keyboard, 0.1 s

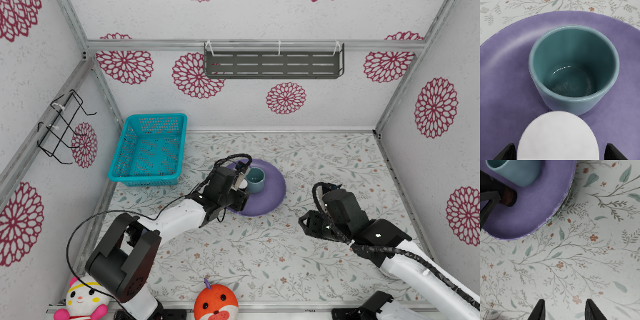R 187 709 340, -40 76 51, 89 46 1, 30. L -2 770 488, 43 64 63, 82 0 -57, 65. Camera 880, 0 78 63, 100 0 0

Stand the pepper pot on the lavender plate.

L> a8 r9 s8 q3
